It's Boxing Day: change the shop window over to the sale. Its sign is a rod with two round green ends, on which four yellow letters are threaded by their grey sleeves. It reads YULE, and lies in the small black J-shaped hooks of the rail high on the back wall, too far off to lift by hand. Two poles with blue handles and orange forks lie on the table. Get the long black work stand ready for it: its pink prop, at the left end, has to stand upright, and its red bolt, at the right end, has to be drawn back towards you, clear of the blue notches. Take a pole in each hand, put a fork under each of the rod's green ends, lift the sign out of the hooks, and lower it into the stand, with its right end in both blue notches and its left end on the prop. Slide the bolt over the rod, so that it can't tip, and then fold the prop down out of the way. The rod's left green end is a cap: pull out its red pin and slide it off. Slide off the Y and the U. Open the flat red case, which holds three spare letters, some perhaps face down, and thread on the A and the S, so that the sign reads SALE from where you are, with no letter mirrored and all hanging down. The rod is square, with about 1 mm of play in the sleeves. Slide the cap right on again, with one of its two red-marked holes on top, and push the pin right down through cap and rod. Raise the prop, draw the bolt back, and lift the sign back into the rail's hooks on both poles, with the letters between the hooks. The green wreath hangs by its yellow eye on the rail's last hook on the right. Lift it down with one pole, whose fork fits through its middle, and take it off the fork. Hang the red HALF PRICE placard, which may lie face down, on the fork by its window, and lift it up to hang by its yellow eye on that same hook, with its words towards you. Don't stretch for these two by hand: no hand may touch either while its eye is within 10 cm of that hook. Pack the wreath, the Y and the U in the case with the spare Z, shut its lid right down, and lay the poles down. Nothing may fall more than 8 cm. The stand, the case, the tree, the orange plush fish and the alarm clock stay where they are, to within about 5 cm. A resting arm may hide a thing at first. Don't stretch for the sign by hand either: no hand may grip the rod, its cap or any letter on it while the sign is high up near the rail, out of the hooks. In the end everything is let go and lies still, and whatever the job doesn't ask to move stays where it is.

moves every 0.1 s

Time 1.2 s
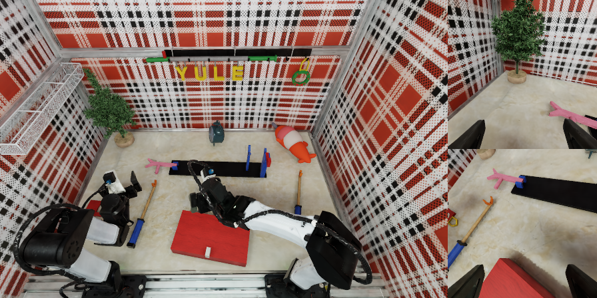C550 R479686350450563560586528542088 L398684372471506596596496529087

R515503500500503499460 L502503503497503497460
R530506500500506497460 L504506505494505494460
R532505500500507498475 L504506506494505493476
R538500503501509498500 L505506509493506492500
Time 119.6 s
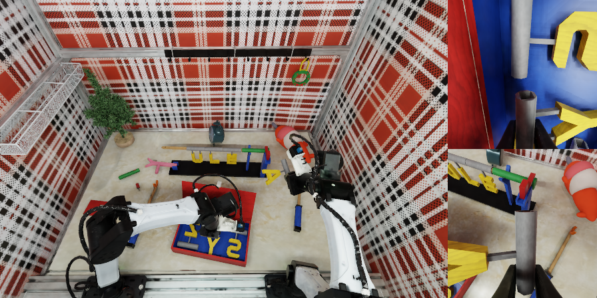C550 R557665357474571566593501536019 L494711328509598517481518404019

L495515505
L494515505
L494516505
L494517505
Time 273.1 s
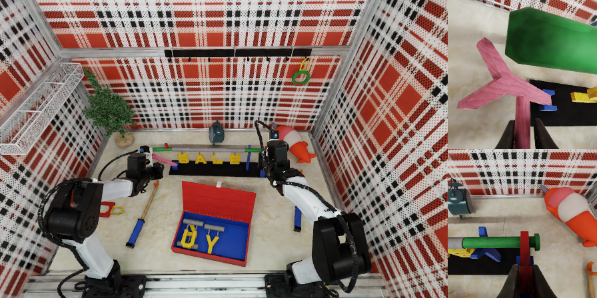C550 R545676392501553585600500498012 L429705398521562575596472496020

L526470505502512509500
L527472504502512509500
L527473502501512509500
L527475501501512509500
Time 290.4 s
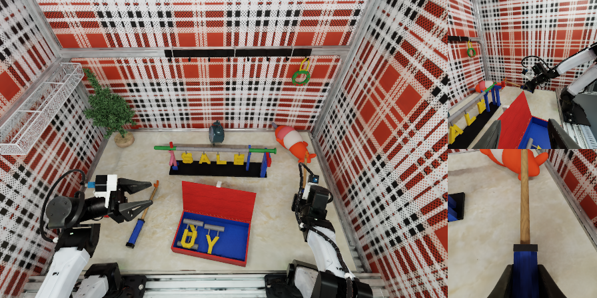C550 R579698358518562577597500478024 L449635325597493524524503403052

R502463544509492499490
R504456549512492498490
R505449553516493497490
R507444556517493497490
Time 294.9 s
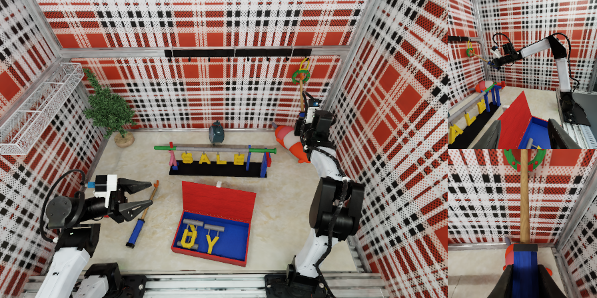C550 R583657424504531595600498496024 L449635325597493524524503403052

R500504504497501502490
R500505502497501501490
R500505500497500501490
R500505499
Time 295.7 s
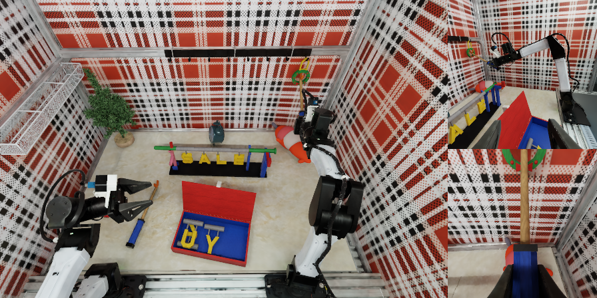C550 R583657425504532595600498496024 L449635325597493524524503403052

R500504499
R500502499
hold
hold
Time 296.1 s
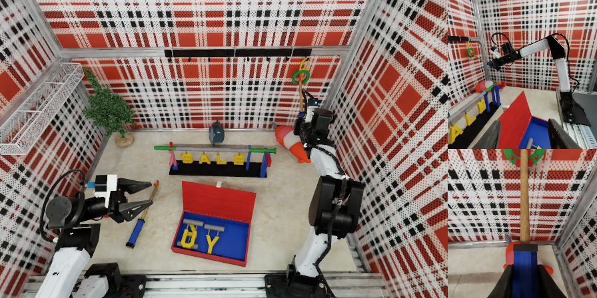C550 R582658425504534594600498496024 L449635325597493524524503403052

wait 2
R500495500
R500491500
R500486500
R500483499
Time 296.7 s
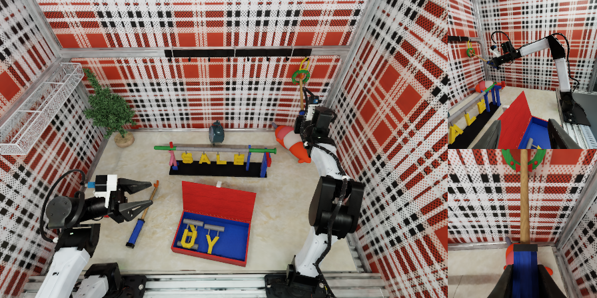C550 R583655425504533594600499496024 L449635325597493524524503403052

R500483497
R500484495
R501485493
R501483491
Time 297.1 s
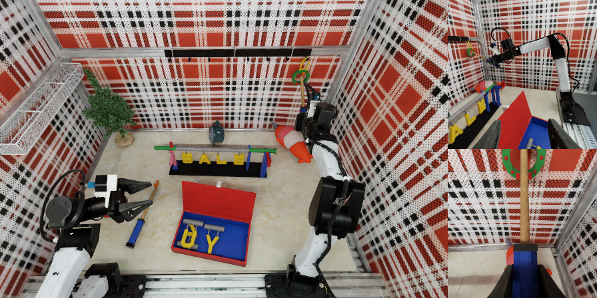C550 R583652425504534594600499496024 L449635325597493524524503403052

R501481490500501500490
R500477488
R500473487
R500469486
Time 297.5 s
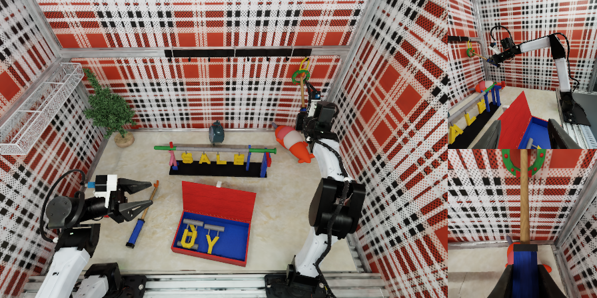C550 R582651424504537593600499496024 L449635325597493524524503403052

R500470488503500499490
R500474489504500499490
R500477491504500499490
R500479492504500499490
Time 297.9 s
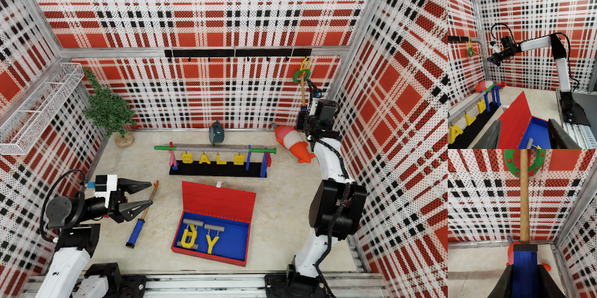C550 R582649423504538593600499496024 L449635325597493524524503403052

R500479492504500499490
R500478492505500499490
R500479493505500499490
R501485496504500499490
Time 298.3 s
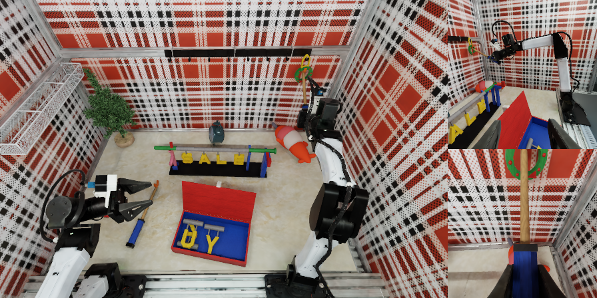C550 R582644421504535594600499496024 L449635325597493524524503403052

R501495499
R502503502
R502505503
R502505503
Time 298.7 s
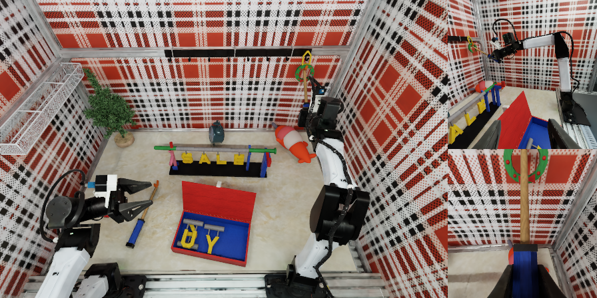C550 R582642421504534594600499496024 L449635325597493524524503403052

R501505503
R500506503
R500506502
R500507502
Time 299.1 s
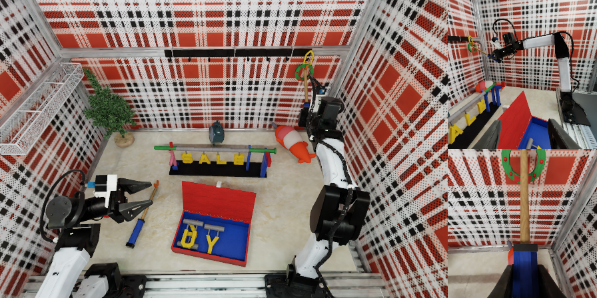C550 R582642421505533594600499496024 L449635325597493524524503403052

R500507502
R500506502
R500506502
R500506502
R500506502
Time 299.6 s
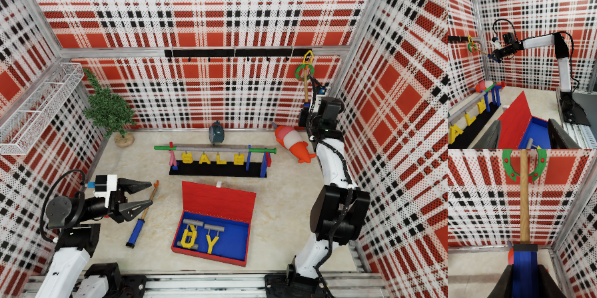C550 R582642421504533594600499496024 L449635325597493524524503403052

R500506502
R499505501
R499505501
R499505501
R497502498
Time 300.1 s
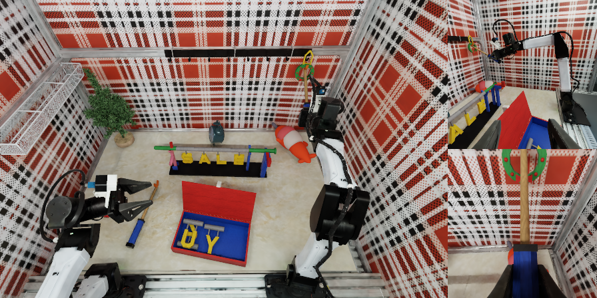C550 R582643421504533594600499496024 L449635325597493524524503403052

R495499496
R497497492
R499496489
R500495486
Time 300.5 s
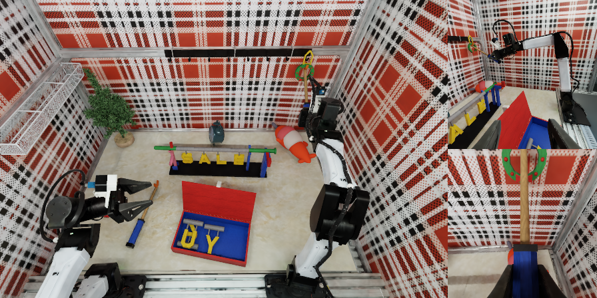C550 R582643421504533594600499496024 L449635325597493524524503403052

R499495486
R498491483
R498483482
R498479479
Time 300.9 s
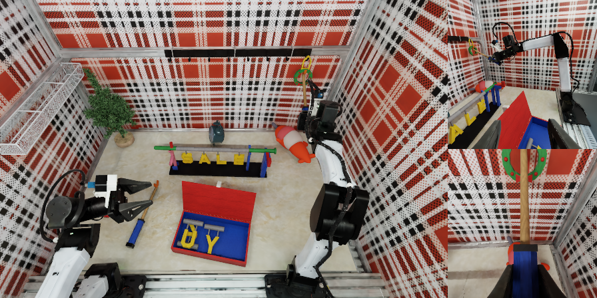C550 R582647420504536593600499496024 L449635325597493524524503403052

R498476479
R498474481503500499490
R498474484503500499490
R499477485503500499490
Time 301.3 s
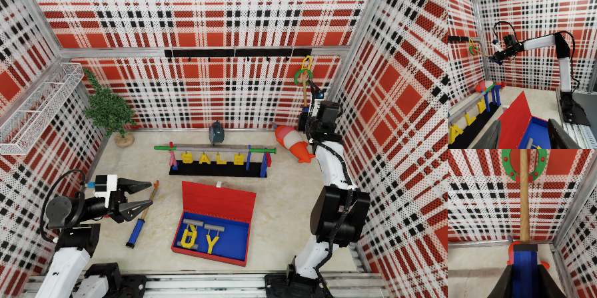C550 R582646419504536593600499496024 L449635325597493524524503403052

R499478486
R499479486
R499479487503500499490
R499484491
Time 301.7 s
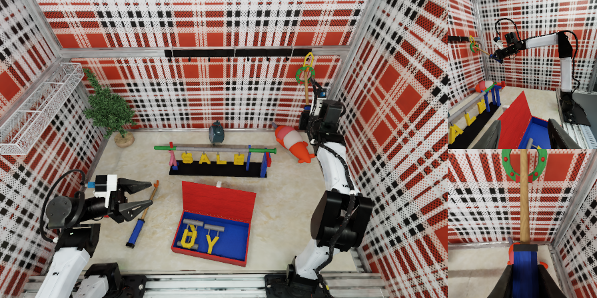C550 R582641416505533594600499496024 L449635325597493524524503403052

R500494496
R500505500
R500509502
R500507503
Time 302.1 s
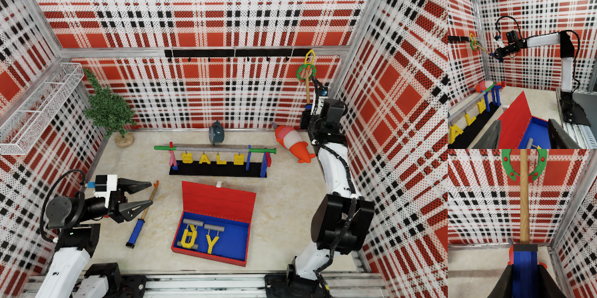C550 R582639415505533594600498496024 L449635325597493524524502403052

R500506503
R500505503
R500505503
R500505503
R500505503
R500504502
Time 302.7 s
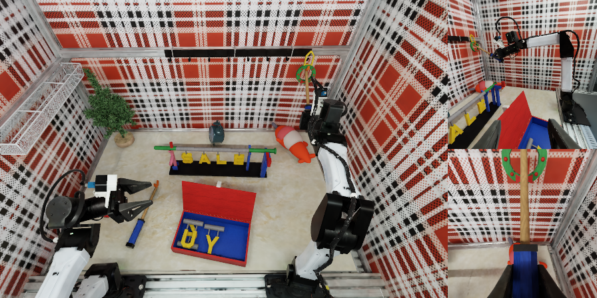C550 R582641415504534594600499496024 L449635325597493524524502403052

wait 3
R500498500
R500498500
R500498500
R500498500
R500498500
R500498500
hold
R500498489 L510499497500504500500
R500499477 L519499494500508500500
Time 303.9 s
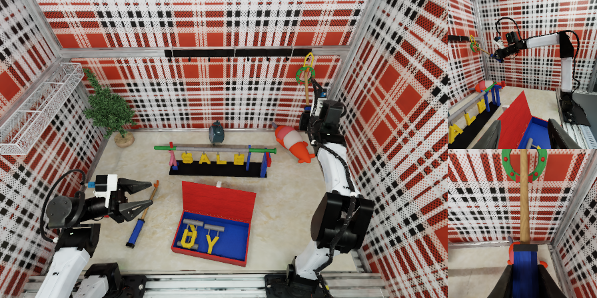C550 R582642415504534594600499496024 L449635325597493524524502403052

R500497466 L524498494500510500500
R501485460503500499490 L523496496501510500500
R498477457505498499490 L514494500502505499500
R494480456505496499490 L507494500503502499500
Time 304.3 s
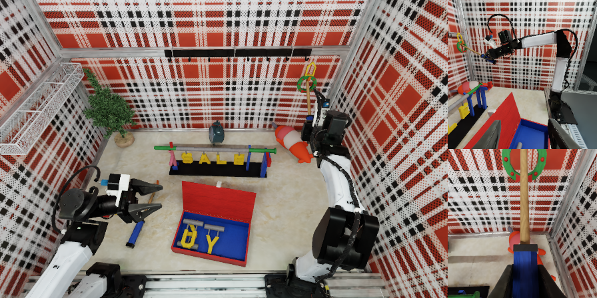C550 R582644403504536593600499496024 L456636323599493513513498401052

R484491457503490499490 L503493500504500499500
R476499460502485499490 L502492499504500500500
R477500472502486499490 L502493498504500500500
R474501473502484500490 L502493498504501500500
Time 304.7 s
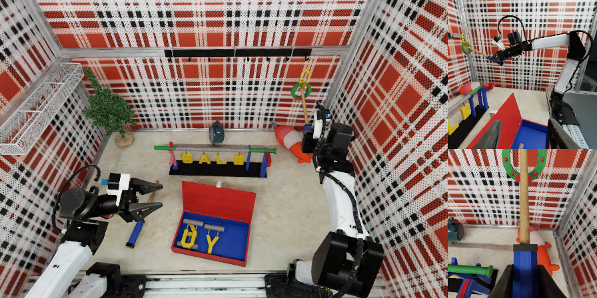C550 R576645392494535593600499507024 L457636323599493513513499401052

R471501471502482500490 L502494497503501500500
R475499474502485500490 L501496499
R473498472502483499490 L501497499
R470501469501481499490
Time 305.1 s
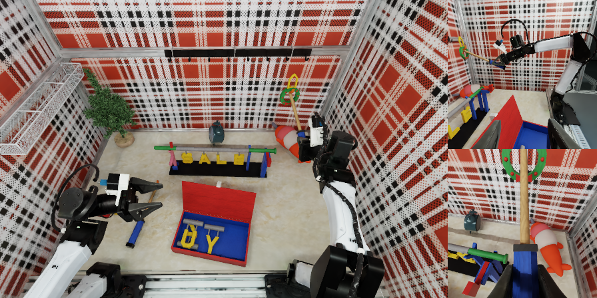C550 R569647385480534592598498521024 L457634323599492513513502401052

R475505472500484500490
R472508469499483500490
R469508467499481500490
R474508471498484501490
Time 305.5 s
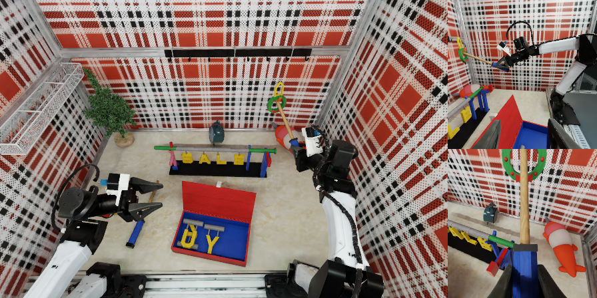C550 R562649377467533588593497536024 L457634323599493513513502401052

R471508469498483501490
R469510466498481501490
R474511470498484501490
R471511467498482501490
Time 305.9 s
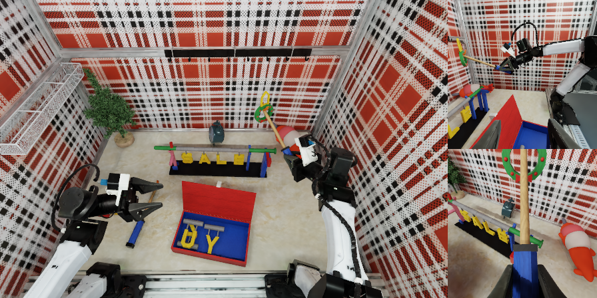C550 R555651369454533582587497550024 L457634323599493513513502401052

R468511466498481501490
R472510469497483501490
R469511466497481502490
R467512463497480502490
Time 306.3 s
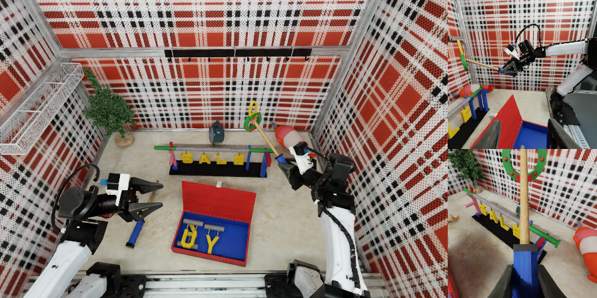C550 R549653362443533575579495561024 L457634323599493513513502401052

R470512467496482502490
R467512463496481502490
R465512461496479502490
R470512465496482502490
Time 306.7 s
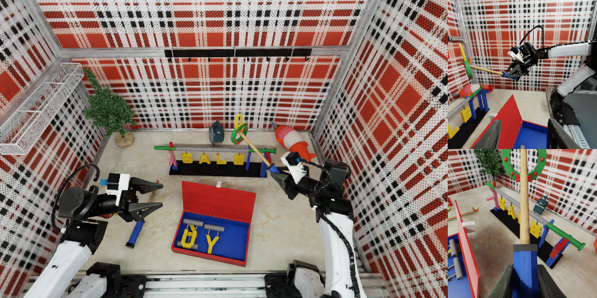C550 R542656354432534566568494573024 L457634323599493513513502401052

R468512462496481503490
R467513460495480503490
R471511464495482503490
R470511462495481503490
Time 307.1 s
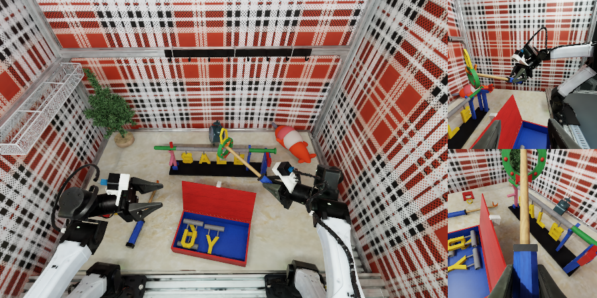C550 R534659346424534554556493583024 L457634323599493513513502401052

R468512459495480503490
R472511463494482504490
R471510460494481504490
R471510459494481504490
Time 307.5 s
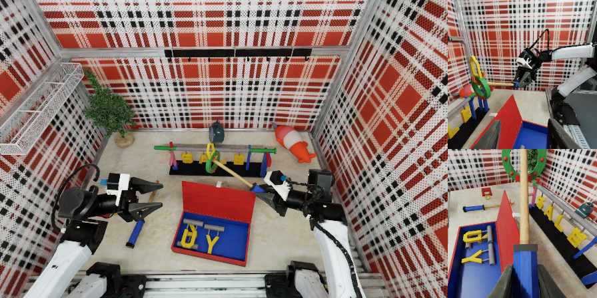C550 R528661340417535544544493589024 L457634323599493513513502401052

R473510462494483504490
R475508463494483504490
R478507466494485503490
R479507467494485503490
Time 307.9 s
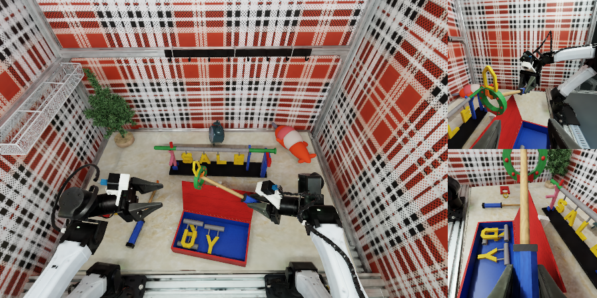C550 R520665331411536529528493596024 L457634323599493513513502401052

R482506468493487503490
R485505472493489503490
R487504475493490503490
R489504477493491503490
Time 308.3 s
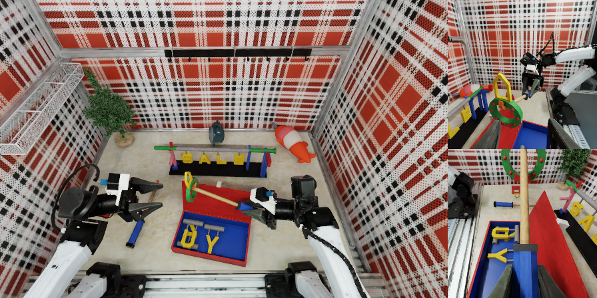C550 R516666326409536521520493598024 L457634323599493513513502401052

R490503479493492503490
R491502479494493503490
R491502479494493503490
R491501481494493503490
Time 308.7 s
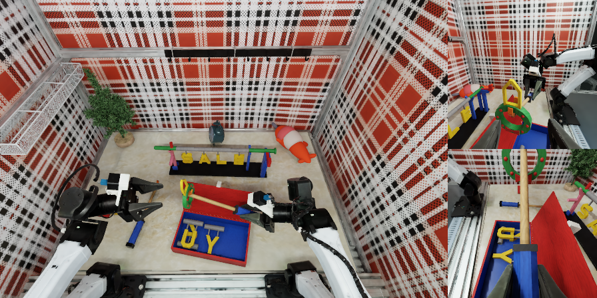C550 R514667323408536516515493599024 L457634323599493513513502401052

R493500484494494503490
R495500487493496503490
R497500488493497503490
R497500488493497503490
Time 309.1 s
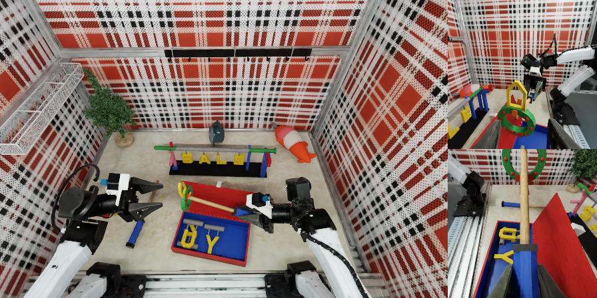C550 R513667323408536515513492599024 L457634323599493513513502401052

R497500488493497503490
R497500488493497503490
R498500489493497502490
R499500491494498502490
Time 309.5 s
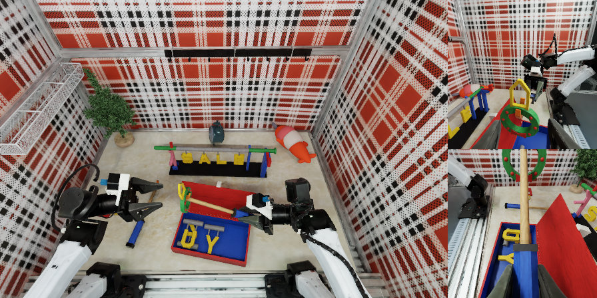C550 R513667321407534512512496599024 L457634323599493513513502401052

R499500494496499501490
R500500497
hold
hold
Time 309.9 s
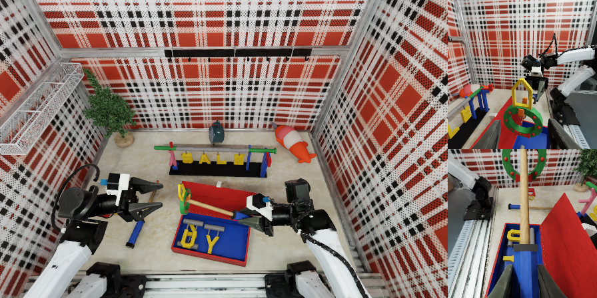C550 R513667320407534510511499599024 L457634323599493513513502401052

hold
hold
hold
L505500502500503498500
L510501504500507497500
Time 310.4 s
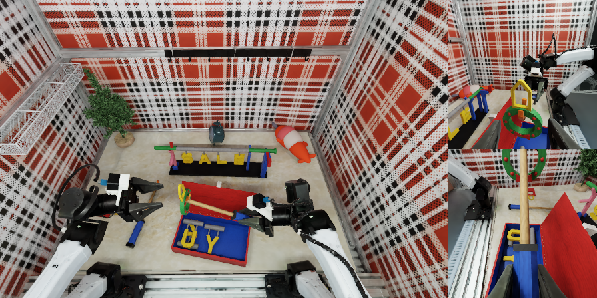C550 R513667320407534510511500599024 L458634323599492511511503401052

L514502506499510496500
L515504507498511496500
L516502503499511496500
L516500499500511496500
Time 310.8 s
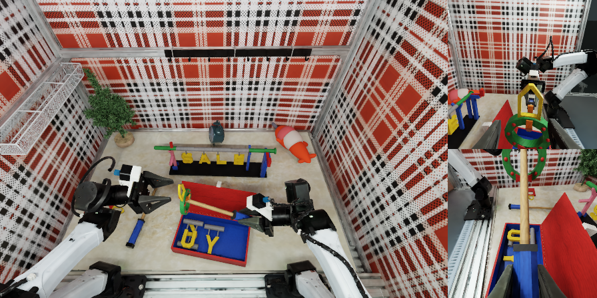C550 R513667320407534510511500599024 L463636327599489501501498400052

L511499495501508497500
L510496495502504498500
L509495495502502499500
L510496498
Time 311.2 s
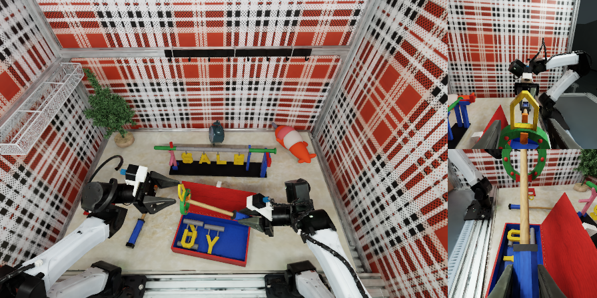C550 R513667320407534510511500599024 L467635325599487494494499400052

L506499502
L506501504
L507502504
L509501503
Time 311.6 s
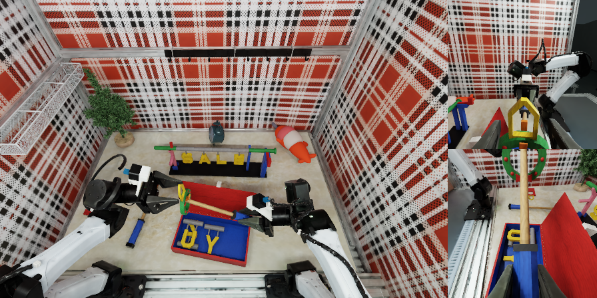C550 R513667320407534510511500599024 L469634325599487493493499400052

L508501503
L505501503
L502502504
L501502503
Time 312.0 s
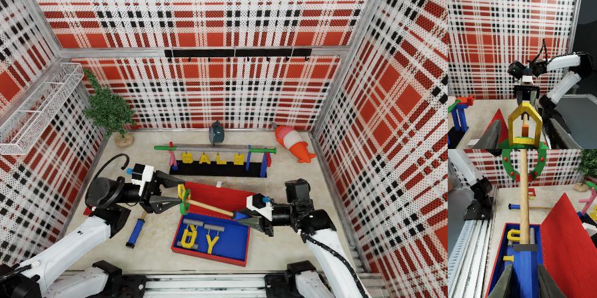C550 R513667320407534510511499599024 L471634325599487494494499400052

L500501502
hold
L500501501501499500494
L500500501501499500494
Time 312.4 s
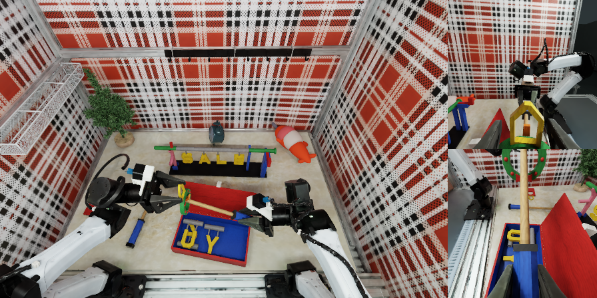C550 R513667320406534510511499599024 L471634326599487495495499400050

L500500501501500500488
L500500500500500500488
L500500500500500500488
L500500500500500500488
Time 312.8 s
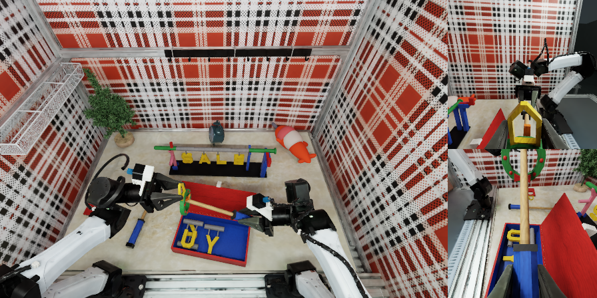C550 R513667320406534510511499599024 L471634326599487495495499400034

L500500500500500500488
L500500500500500500489
L500500500500500500494
L500500500500500500494
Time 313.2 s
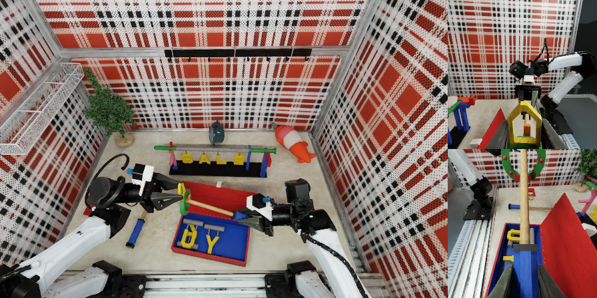C550 R513667320406534510511499599024 L471634326599487495495499400034

L500500500500500500494
L500500500500500500504
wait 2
R500504501
R501509501
R501513501
R501515500
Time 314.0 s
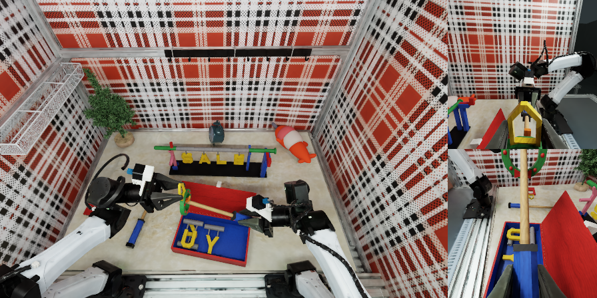C550 R513669320407534510510499599024 L471634326599487495495499400034

R501515501
R502514501
R501509502
R501505501
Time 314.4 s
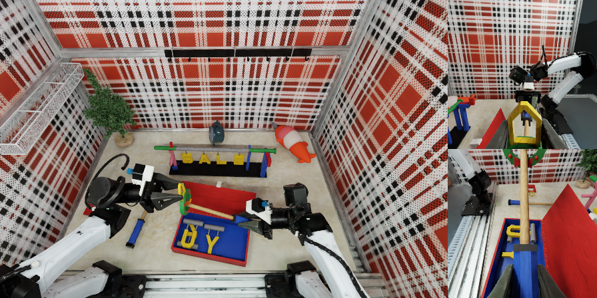C550 R513673320407534510510499599024 L471634326599487495495499400034

hold
hold
R507503499
R514504499
